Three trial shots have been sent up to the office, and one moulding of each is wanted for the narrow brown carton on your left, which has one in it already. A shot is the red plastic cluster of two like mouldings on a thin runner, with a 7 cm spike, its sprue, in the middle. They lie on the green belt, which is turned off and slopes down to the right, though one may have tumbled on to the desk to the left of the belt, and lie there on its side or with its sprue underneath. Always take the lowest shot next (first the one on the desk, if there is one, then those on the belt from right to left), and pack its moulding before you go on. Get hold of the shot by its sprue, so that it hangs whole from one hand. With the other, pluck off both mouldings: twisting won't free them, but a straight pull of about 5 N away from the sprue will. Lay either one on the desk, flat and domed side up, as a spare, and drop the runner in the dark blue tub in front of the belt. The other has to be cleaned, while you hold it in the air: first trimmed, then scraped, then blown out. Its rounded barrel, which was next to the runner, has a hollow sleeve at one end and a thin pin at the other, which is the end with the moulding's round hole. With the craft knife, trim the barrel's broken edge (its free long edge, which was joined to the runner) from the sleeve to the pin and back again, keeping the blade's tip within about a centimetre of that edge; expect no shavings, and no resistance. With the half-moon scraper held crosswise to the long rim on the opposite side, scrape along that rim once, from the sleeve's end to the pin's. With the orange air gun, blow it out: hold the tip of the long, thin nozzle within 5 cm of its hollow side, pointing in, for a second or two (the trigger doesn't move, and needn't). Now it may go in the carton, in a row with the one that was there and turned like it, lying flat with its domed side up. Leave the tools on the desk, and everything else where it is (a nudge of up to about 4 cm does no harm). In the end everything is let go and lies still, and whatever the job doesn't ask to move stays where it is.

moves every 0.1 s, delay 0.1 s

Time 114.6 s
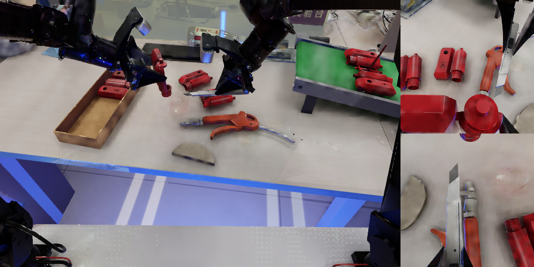C547 R508595368441581499497499600014 L475582377577555533539500408068

R499498499
hold
hold
hold
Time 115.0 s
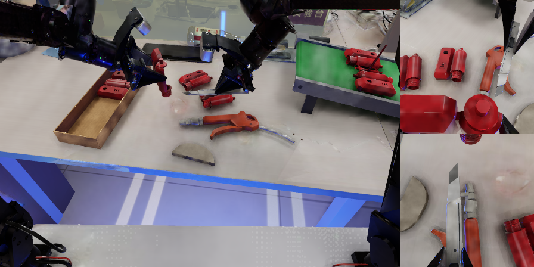C547 R507595368441581499497498600014 L475582377577555533539500408068

hold
R490500500
R481501500499501500490
R478502500
R483504501
R492504503
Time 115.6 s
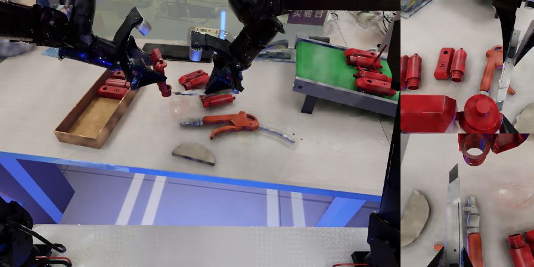C547 R501594367440580498497500600014 L475582377577555533539500408068

R497503504
R501497504
R501491503
R501487502
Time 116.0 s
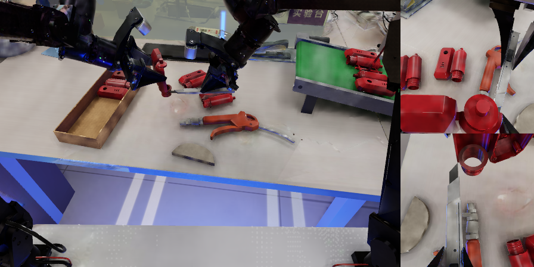C547 R499592367440580499497499600014 L475582377577555533539500408068

R502485501
R502484500
R502485499
R502485499
